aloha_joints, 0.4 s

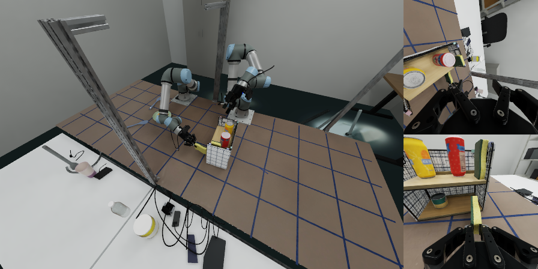R joints 105 -39 87 -168 -35 -57, 642 162 84, 7 87 -48, 100 -8 1, 14. L joints -64 -68 -123 -31 56 -63, 545 329 432, 80 -18 -57, 55 -18 82, 80. Camera 1221 500 955, -60 -30 -74, -45 89 1
[-1.124, -1.191, -2.149, -0.548, 0.976, -1.094, 0.91, 1.824, -0.689, 1.511, -2.927, -0.605, -0.986, 0.16]

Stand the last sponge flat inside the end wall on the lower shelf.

[-1.124, -1.191, -2.149, -0.548, 0.975, -1.094, 0.91, 1.849, -0.661, 1.469, -2.940, -0.617, -0.952, 0.00]
